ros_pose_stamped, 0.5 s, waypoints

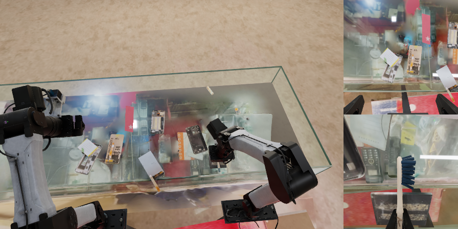R 218 -212 22, 2 1 -100, -3 -100 -1, 8. L 267 346 310, 45 0 -89, 1 -100 1, 95. Camera -99 7 923, 54 -3 -84, -7 -100 -2
right_pose: {position: {x: 0.2183, y: -0.2120, z: 0.0221}, orientation: {x: -1.000, y: 0.016, z: -0.011, w: 0.007}}
right_gripper: {position: 0.0081}
left_pose: {position: {x: 0.2671, y: 0.3459, z: 0.3097}, orientation: {x: 0.973, y: 0.007, z: 0.232, w: 0.004}}
left_gripper: {position: 0.0946}

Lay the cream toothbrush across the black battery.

right_pose: {position: {x: 0.2167, y: -0.2136, z: 0.0181}, orientation: {x: -1.000, y: 0.016, z: -0.003, w: 0.002}}
right_gripper: {position: 0.0206}
left_pose: {position: {x: 0.2671, y: 0.3458, z: 0.3097}, orientation: {x: 0.973, y: 0.007, z: 0.232, w: 0.004}}
